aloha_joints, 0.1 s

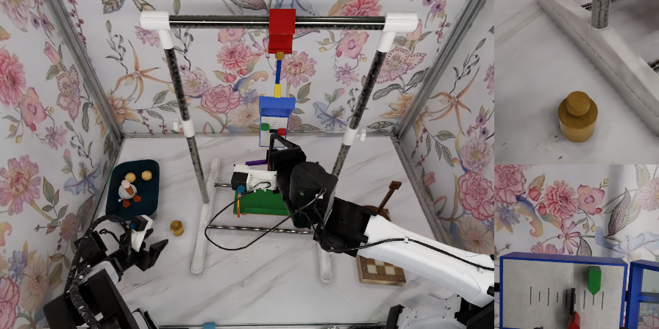R joints 59 81 74 3 45 -89, 318 -6 405, 97 24 -4, 3 4 100, 44. L joints 36 73 19 -3 58 52, 263 322 79, 73 -52 -44, -57 -82 2, 59. Camera -129 59 887, 64 0 -77, -1 -100 0
[0.636, 1.278, 0.327, -0.058, 1.018, 0.905, 0.62, 1.032, 1.417, 1.296, 0.055, 0.789, -1.560, 0.46]

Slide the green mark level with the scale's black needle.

[0.636, 1.278, 0.327, -0.058, 1.018, 0.905, 0.63, 1.011, 1.495, 1.355, 0.114, 0.761, -1.569, 0.47]
